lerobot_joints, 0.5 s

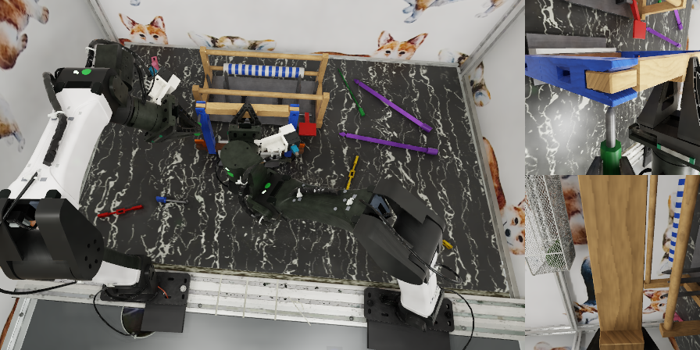R joints 66 120 77 38 59 95, 375 97 213, 100 5 -5, -5 1 -100, 20. L joints 3 88 79 -68 46 -7, 316 207 220, 21 -69 -69, 3 -70 71, 12. Camera -33 35 801, 40 3 -92, 8 -100 1
{"right_j1.pos": 65.9, "right_j2.pos": 119.7, "right_j3.pos": 76.7, "right_j4.pos": 37.5, "right_j5.pos": 59.2, "right_j6.pos": 95.1, "right_grip.pos": 22, "left_j1.pos": 2.9, "left_j2.pos": 88.3, "left_j3.pos": 78.7, "left_j4.pos": -67.8, "left_j5.pos": 46.1, "left_j6.pos": -7.3, "left_grip.pos": 13}

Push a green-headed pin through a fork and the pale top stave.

{"right_j1.pos": 65.9, "right_j2.pos": 119.7, "right_j3.pos": 76.8, "right_j4.pos": 37.3, "right_j5.pos": 59.2, "right_j6.pos": 95.0, "right_grip.pos": 0, "left_j1.pos": 2.8, "left_j2.pos": 90.8, "left_j3.pos": 81.4, "left_j4.pos": -68.3, "left_j5.pos": 46.0, "left_j6.pos": -7.4, "left_grip.pos": 0}
